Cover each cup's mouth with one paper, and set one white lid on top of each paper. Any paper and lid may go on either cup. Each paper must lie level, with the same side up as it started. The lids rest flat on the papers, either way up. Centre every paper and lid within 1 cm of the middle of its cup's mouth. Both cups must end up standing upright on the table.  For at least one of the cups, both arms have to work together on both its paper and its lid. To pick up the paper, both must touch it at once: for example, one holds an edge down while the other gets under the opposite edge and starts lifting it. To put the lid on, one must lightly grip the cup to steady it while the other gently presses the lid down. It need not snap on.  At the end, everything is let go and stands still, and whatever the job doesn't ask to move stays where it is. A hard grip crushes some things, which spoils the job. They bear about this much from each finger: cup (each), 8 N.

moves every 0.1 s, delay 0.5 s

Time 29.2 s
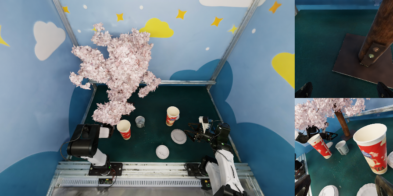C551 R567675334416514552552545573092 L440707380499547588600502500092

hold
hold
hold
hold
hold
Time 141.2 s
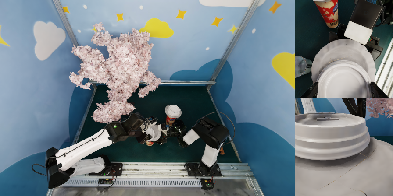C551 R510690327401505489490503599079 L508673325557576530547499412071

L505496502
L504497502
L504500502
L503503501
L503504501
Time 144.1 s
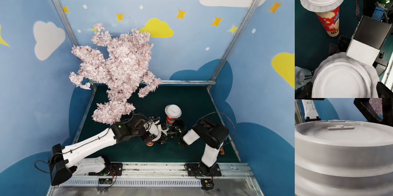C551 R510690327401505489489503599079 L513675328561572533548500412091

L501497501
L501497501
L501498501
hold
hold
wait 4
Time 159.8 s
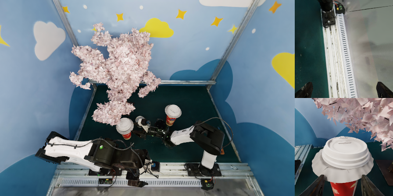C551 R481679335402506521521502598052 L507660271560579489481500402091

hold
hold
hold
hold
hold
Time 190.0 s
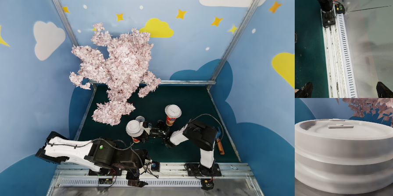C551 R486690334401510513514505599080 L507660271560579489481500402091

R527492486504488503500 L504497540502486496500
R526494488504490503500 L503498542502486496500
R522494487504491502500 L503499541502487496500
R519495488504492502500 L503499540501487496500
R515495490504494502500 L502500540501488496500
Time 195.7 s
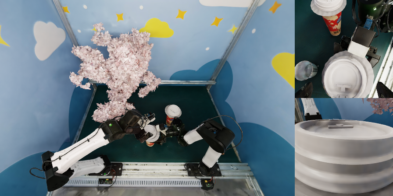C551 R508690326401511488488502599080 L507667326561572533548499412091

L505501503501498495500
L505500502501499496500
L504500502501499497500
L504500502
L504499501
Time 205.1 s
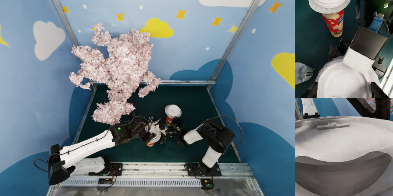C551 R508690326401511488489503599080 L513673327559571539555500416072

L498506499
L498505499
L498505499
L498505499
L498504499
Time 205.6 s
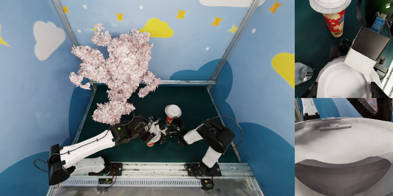C551 R508690326401511488489503599080 L513674328559570539555500417072

L498504499
L498504499
L498504499
L498504499
L498504499
L498504499
L499503499
L498503499
L499503499
L499503499
L499503499
L499503499
L499503499
L499502499
L499502499
L499502499
L499502500
hold
L499499500
L500496500
L500495499
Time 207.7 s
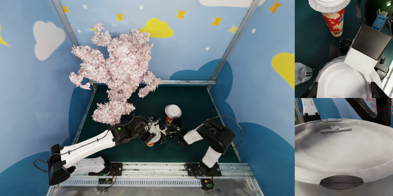C551 R508690326401511488489503599080 L513674328559571539555500416072

L500495499
L499495498
L499495497
L499495495
L499495494
L499496495
L499497495
L499499495
L499500496
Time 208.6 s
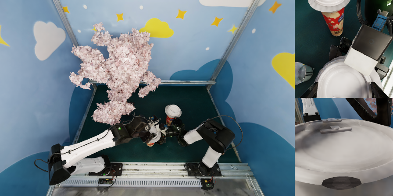C551 R508690326401511488489503599080 L513674328559571539555500416072

L499502496
L499503496
L499503496
L499503496
L499503497
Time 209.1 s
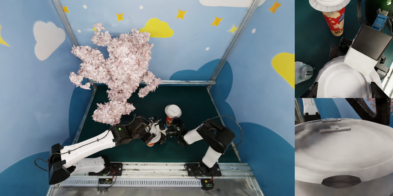C551 R508690326401511488488502599080 L513674327558571540556502417072

L499503499
L499503500
L499503501
L499503501
L499503503
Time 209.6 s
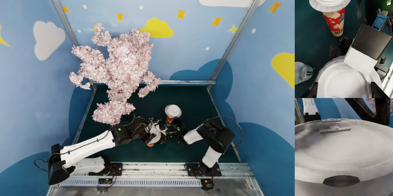C551 R508690326401511488488502599080 L513674327558571540556501417072

L499503502
L499503502
L499502501
L499502501
L500502501
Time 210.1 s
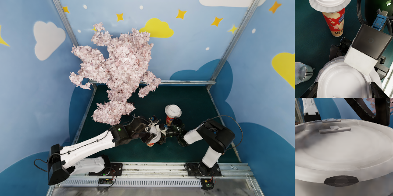C551 R508690326401511488488502599080 L513674327559570540556501417072

L500503501
L500502501
L500502501
L500502500
L500502500
L499502500
L499502500
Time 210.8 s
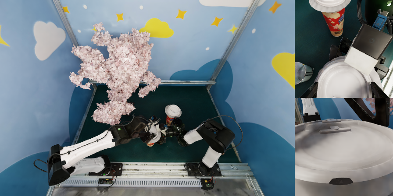C551 R508690326401511489489503599080 L513674328559570539555500417072

hold
L499499500
L499496500
L500495499
L500494498
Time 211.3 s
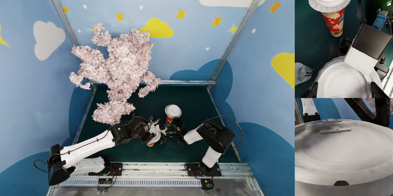C551 R508690326401511489489503599080 L513674328560570539555500416072

L500495497
L501495496
L500497497
L500499497
L500500497
L500501497
L500501497
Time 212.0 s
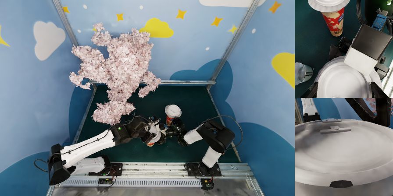C551 R508690326401511489489503599080 L513674328559571539554500416072

L500501497
L500500497
L500499497
L500499497500499499519
L500499498500499499519
L500500497499499499511
L500499497
L500498497
L500498497
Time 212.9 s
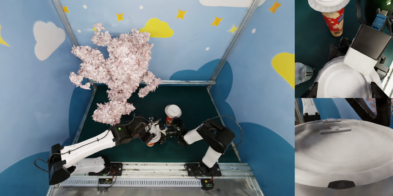C551 R508690326401511488489502599080 L513674328559571539555501416076

L500489498
L500480498
L497469497
L496459497
L500459501503500495500
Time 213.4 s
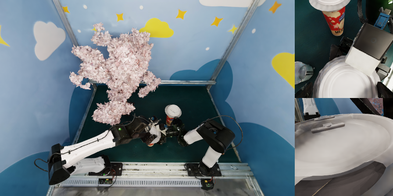C551 R508690326401511488488502599080 L512675327558571540556501417090

L507461505505500491500
L511466508506500490500
L513466509507500489500
L515464510508500487500
L517463511508500486500
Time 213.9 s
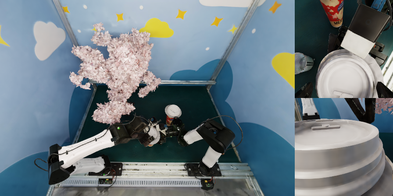C551 R508690327401511489489503599080 L508674324552578535555501416090

L516466511508500487500
L513472509507500489500
L509481506505500492500
L506490504503500495500
L503496503
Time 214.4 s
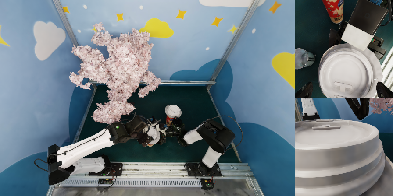C551 R508690327401511489489503599080 L507673323550580534555501416090

L502499501
hold
hold
L499502500
L499502500
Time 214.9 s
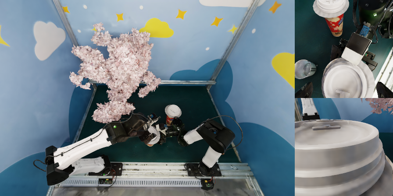C551 R508690327401511489489503599080 L511665325558572539555501416090

L499502499
L499502499
L499502499
L499502499
L499502500
L498510499498500499500
L498516499498500497500
L497521500497500496500
L499519500498500495500
L502513501498500494500
L503509501499500495500
L503508502500500496500
L502509501
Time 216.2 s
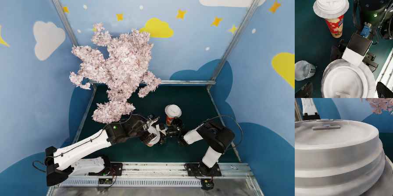C551 R508690327401511489489503599080 L510667325559571539555500416090

L501508501
L501507501
L501507501
L500507501
L500506500
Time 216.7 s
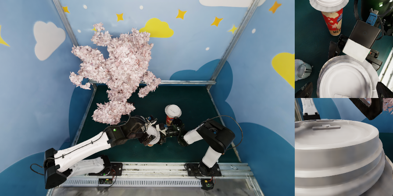C551 R508690327401511489489503599080 L510672325562569537554497416090

L500503501
L500503501
L499503500
L499503500
L499503500499499500495
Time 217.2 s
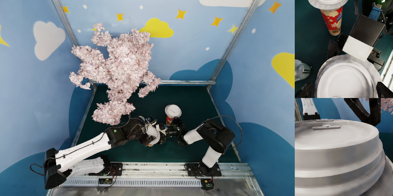C551 R508690327401511489489503599080 L510674325562569537554497416090

L500502501499499500495
L500501501499499500495
L500502500499499500495
L500502500499500500495
L500502500499500500495
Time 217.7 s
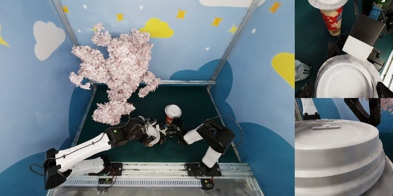C551 R508690327401511489489503599080 L510674325563568537554497416090

L500501500500500500495
L500501500500500500495
L500501500500500501495
L500502499500500501495
L499501499500500501495
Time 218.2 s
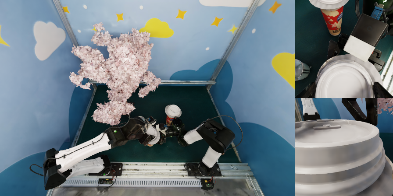C551 R508690327401511489489503599080 L510675325563568537555495416081

L500501499500500501495
L499501500500500501495
L499501499500500501495
L499501500500500501509
hold
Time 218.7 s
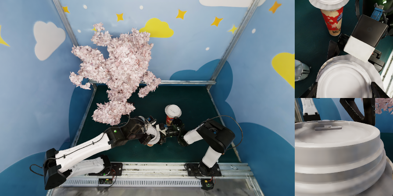C551 R508690327401511489489503599080 L510674326563568537555495416073

hold
hold
hold
L499502500
L499503501
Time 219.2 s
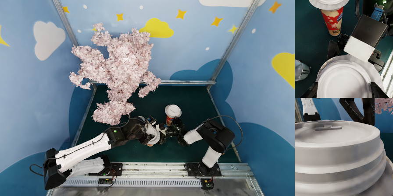C551 R508690327401511489489503599080 L510674326563568537555495416072

L500503502
L500503502
L500502503
L501502503
L501502504
L501501505
L500502505
L500501504
L500501504
L500501503
L500501503
L500501503
L500501503
L499501502
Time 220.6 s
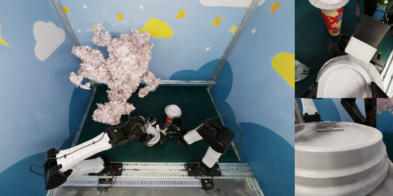C551 R508690327401511489489503599080 L510675326563568537555494416072

L499501502
L499501502
L499501501
hold
hold
hold
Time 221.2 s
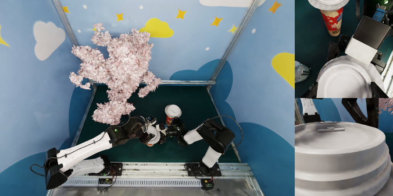C551 R508690327401511489489503599080 L511675326563568537554495416072

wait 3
L499501502
L499502503
L499502504
L499502505
L499502506
L499502506
L499502506
L499502505
L499502505
L499502506
L499502505
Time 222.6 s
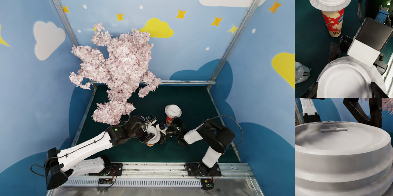C551 R508690327401511489489503599080 L511675328564568537554495416072

L499502502
L498502501
L498502500
L498502500
L498502500
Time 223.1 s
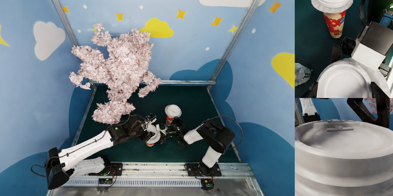C551 R508690327401511489489503599080 L511675329564568537555495416072

L498503499
L499503498
L499502498
L499502498
L499502498
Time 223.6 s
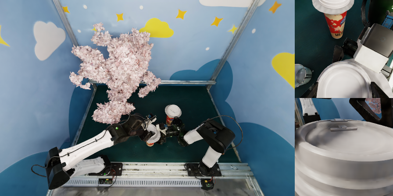C551 R508690327401511489489503599080 L511675330564567538554495416072

L499502498
L499502498
L499498498499500499500
L499493498500500498500
L499490498501500497500
L499488498501500497500
L499488498501500497500
L500488499502501496500
L501488499502501496500
L502488499502501496500
L504488498502501495500
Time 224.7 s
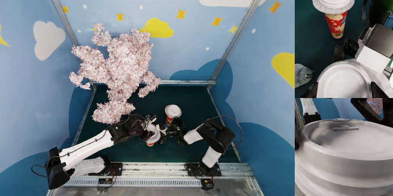C551 R509690327401511489489502599080 L511675330563568538555496416072

L504488498502501495500
L505488498502501495500
L506488499502502495500
L507489500502502495500
L507490500502501495500
